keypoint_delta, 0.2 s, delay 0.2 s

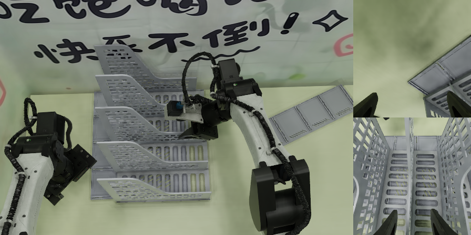R 14 942 341, -69 72 -7, -7 3 100, 46. L -257 973 212, 7 100 -2, 66 -3 75, 93. Camera 1050, 0 93 36, 100 0 0

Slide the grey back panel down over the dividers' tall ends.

R500499500498498506498498497 L523514503451503531531497476
